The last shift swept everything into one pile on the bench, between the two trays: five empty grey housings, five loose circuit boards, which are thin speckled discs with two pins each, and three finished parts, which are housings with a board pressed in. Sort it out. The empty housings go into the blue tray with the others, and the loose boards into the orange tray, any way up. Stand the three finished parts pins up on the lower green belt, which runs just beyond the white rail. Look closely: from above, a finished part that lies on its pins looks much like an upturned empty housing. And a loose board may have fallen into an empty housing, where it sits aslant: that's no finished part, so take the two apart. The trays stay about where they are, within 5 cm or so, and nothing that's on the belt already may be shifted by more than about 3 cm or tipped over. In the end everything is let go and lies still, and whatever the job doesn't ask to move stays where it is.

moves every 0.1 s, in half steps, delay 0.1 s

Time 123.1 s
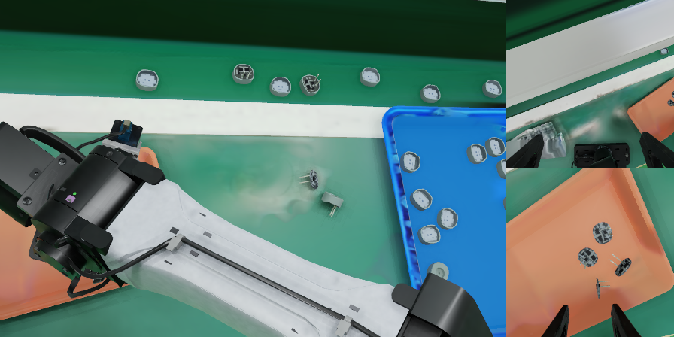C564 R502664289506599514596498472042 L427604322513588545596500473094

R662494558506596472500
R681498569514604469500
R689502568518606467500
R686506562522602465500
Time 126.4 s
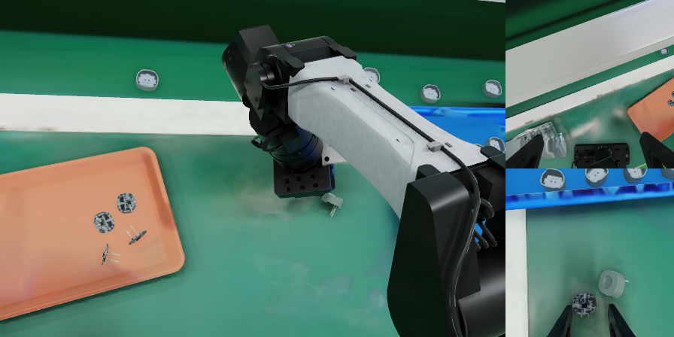C564 R568671315553585498499497400036 L427604322513588545596500473094

R497504510
R495504510
R497508508
R498514506
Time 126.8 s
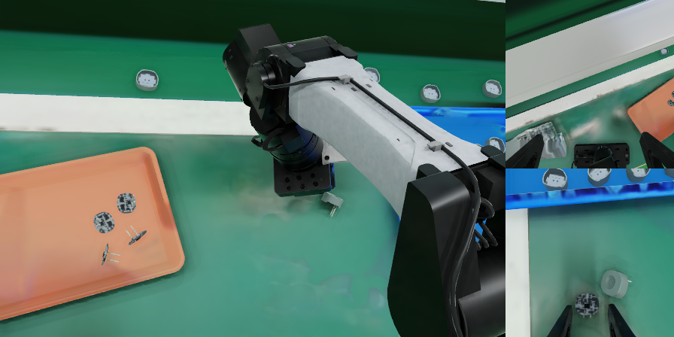C564 R567671316553585499500498400036 L427604322513588545596500473094

R500516504
R502518500
R504518500
R502518500
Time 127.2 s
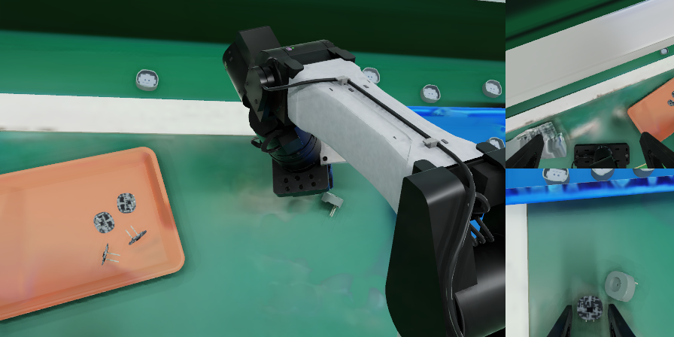C564 R568673317553585499500498400036 L427604322513588545596500473094

R502512502
R500508502
hold
hold
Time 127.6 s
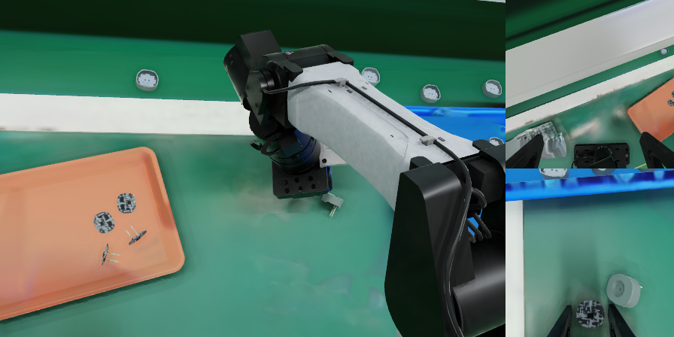C564 R568675317553585499500499400036 L427604322513588545596500473094

hold
hold
R500502498500500500481
R500500498500500500481
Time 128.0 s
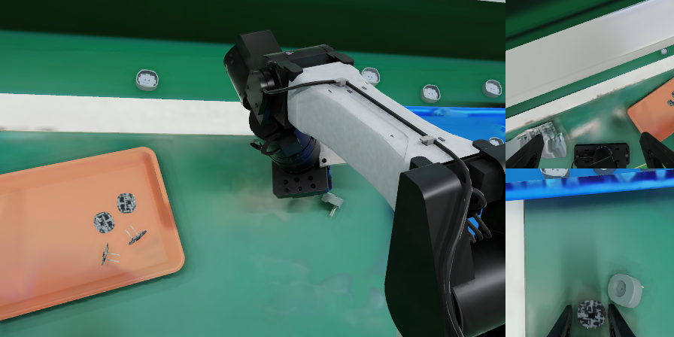C564 R568675317553585499501499400028 L427604322513588545596500473094

R500500498500500500490
R498500498500500500494
R498500498500500500494
R500500498500500500494
R500500498500500500504
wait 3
R498488500
R494476502
R490458503500498500500
R486440503500496502500
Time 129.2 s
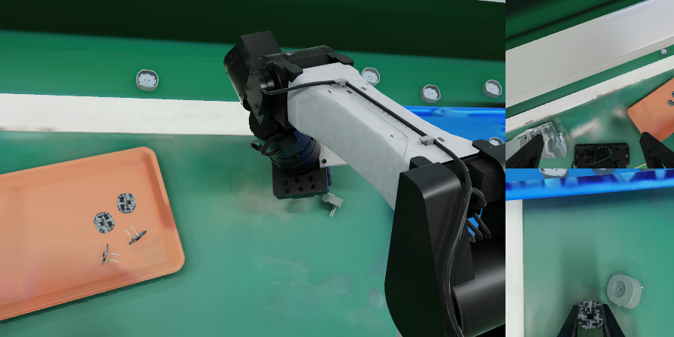C564 R568675316553585498501497400024 L427604322513588545596500473094

R458436499500488504500
R433438490502482506500
R394444475500472508500
R368452464501468510500
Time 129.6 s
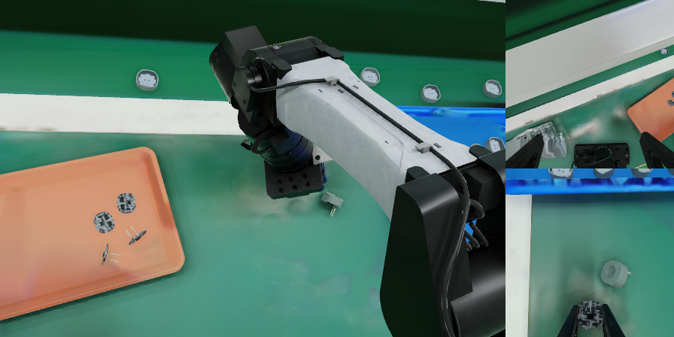C564 R561670314553584501510495401024 L427604322513588545596500473094

R347456459501466512500
R339456460501464512500
R339458460500464508500
R343464458500464504500
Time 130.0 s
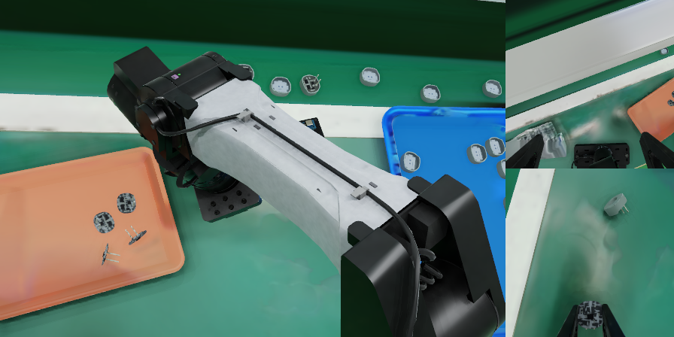C564 R538665309549586513531497405024 L427604322513588545596500473094

R349478455496464500500
R353482453496462496500
R363482460498466496500
R372482466500468498500
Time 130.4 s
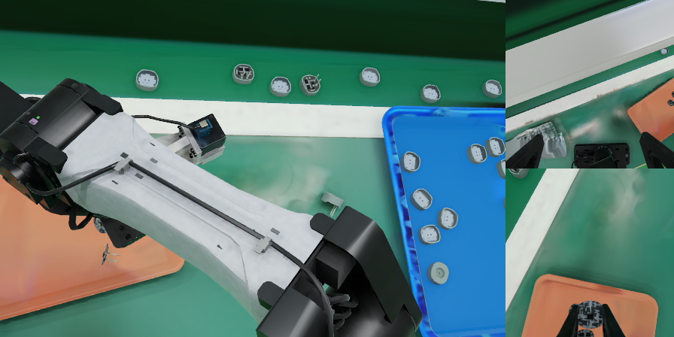C564 R508663303543586527555499416024 L427604322513588545596500473094

R392494477502472500500
R407506488504474502500
R440526498506476502500
R460540506506478502500
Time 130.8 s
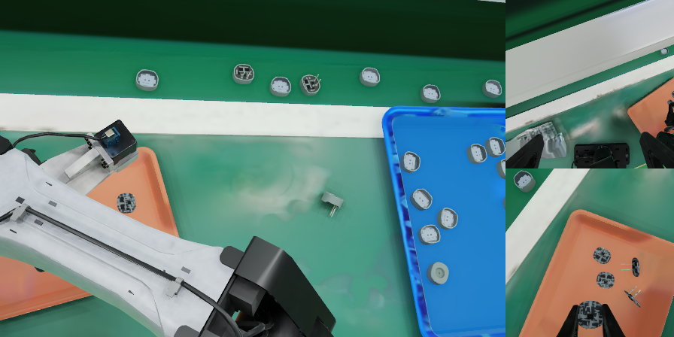C564 R492665299537587533566501425024 L427604322513588545596500473094

R480544507506484500500
R490544507504488500500
R494536502502492498500
R500528498502494496500
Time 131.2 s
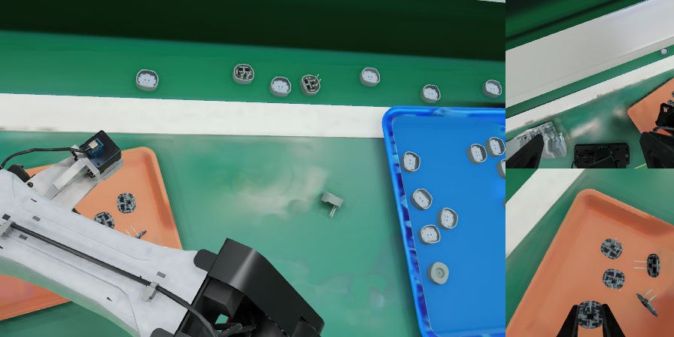C564 R492671299537586535570499428024 L427604322513588545596500473094

R496514500
R494506500
R490500503
R490500503
